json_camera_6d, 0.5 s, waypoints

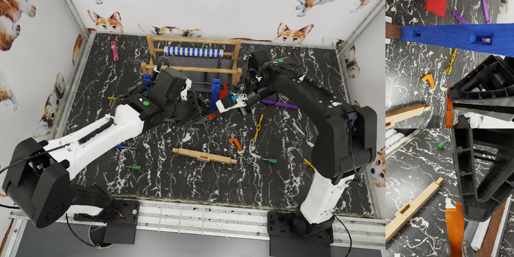R 82 -46 731, -79 44 44, -42 -89 14, 11. L 40 -48 708, 72 4 69, 64 -40 -65, 19. Camera 801, 1 -40 -92
{"right": {"position": [0.082, -0.046, 0.731], "rotation": [-0.451, 0.078, -0.889, -0.425, -0.895, 0.137], "gripper": 0.011}, "left": {"position": [0.040, -0.048, 0.708], "rotation": [-0.250, -0.914, 0.320, 0.644, -0.403, -0.650], "gripper": 0.019}}

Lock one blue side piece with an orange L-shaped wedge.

{"right": {"position": [0.081, -0.046, 0.731], "rotation": [-0.451, 0.077, -0.889, -0.425, -0.894, 0.138], "gripper": 0.031}, "left": {"position": [0.040, -0.048, 0.708], "rotation": [-0.249, -0.912, 0.325, 0.646, -0.407, -0.646], "gripper": 0.000}}
